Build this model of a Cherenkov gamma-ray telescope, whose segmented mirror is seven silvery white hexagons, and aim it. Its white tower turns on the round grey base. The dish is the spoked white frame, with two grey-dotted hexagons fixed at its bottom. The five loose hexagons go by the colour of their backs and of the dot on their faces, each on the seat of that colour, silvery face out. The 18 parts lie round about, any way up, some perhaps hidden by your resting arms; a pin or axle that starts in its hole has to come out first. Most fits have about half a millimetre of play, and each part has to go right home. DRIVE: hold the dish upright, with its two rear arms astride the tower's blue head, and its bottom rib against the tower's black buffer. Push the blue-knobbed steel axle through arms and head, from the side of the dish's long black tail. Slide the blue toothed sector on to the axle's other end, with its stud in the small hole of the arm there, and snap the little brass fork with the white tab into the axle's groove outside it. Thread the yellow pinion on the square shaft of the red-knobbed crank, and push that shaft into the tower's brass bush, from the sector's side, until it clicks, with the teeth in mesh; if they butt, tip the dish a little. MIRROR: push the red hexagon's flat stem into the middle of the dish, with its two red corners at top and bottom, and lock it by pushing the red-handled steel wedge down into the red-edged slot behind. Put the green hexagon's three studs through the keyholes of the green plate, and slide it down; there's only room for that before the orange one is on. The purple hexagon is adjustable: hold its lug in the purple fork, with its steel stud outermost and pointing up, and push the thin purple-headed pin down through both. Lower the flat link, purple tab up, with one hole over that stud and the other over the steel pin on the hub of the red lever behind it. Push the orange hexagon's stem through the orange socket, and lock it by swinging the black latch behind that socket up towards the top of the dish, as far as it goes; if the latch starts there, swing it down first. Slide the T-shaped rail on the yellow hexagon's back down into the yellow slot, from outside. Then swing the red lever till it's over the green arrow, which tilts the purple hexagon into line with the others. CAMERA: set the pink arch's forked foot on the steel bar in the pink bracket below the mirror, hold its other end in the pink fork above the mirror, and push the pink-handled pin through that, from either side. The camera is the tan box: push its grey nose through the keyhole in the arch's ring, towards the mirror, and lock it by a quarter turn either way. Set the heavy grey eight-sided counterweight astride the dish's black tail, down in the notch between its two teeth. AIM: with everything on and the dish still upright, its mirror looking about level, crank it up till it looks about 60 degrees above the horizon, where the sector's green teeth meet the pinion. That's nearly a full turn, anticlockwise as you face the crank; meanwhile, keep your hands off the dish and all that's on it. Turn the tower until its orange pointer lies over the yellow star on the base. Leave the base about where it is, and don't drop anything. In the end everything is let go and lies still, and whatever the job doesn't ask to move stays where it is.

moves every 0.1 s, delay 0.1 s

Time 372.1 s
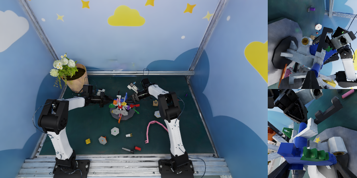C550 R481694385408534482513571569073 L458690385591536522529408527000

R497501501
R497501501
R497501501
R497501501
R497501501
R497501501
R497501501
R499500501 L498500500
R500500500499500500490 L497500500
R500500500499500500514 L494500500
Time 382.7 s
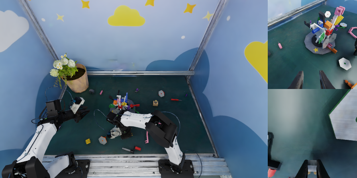C550 R482713328508600500479502598013 L423673355566547559567499426030

R498495501
hold
hold
hold
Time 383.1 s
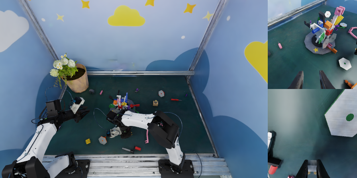C550 R482711328505600501479500598013 L423673355566547559567499426030

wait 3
R504492500497501502490 L505504487496505502493
R507483500495502503490 L510508473492510504493
R511466506490505512490 L522514462489517509500
R513453510487506520490 L533516456488523512500
R515442518486510529490 L546523452487529517500
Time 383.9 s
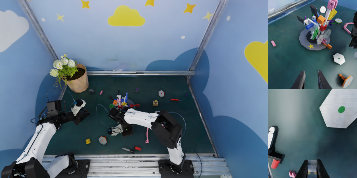C550 R484706330499600497483502599013 L427675349569552550560497420024

R515438521487512535490 L549531450487531522500
R511442524491512539490 L550537449488532526500
R506447527495511542490 L548540450490531528500
R499452530500509543490 L548539454494531529500
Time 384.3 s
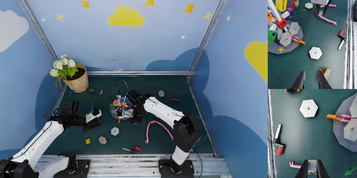C550 R492686342465594495501505600013 L446683333571568516526495404024

R492453537505509545490 L549537458498531528500
R486452543510508546490 L544535465501528525500
R484451548513507547490 L540533471503524522500
R479451553516505548490 L531528481505518517500
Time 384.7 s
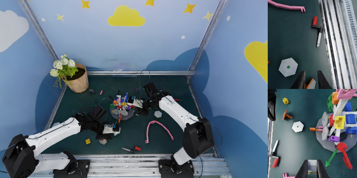C550 R495673355429569510517503599013 L465695314550585484484492402024

R476450558519503549490 L527523486506514513500
R472464553516498544490 L518518493506509509500
R471480549513495538490 L512515497505505507500
R473499538508493529490 L507516499504502505500
